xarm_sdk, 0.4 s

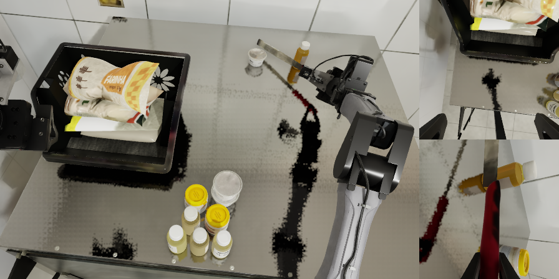R 672 -418 69, 86 -5 -50, 45 -37 81, 19. L 269 277 308, 44 1 -90, 0 -100 -1, 92. Camera -18 -3 702, 58 -5 -81, -2 -100 5
right.set_servo_cartesian([672.1, -418.0, 69.2, 121.6, -17.4, 76.0])
right.set_gripper_position(176)
left.set_servo_cartesian([268.8, 276.6, 308.0, -179.1, -25.8, -0.2])
left.set_gripper_position(850)

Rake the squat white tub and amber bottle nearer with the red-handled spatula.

right.set_servo_cartesian([670.0, -418.8, 59.4, 123.2, -18.1, 74.6])
right.set_gripper_position(0)
left.set_servo_cartesian([268.7, 276.5, 308.0, -179.1, -25.8, -0.2])
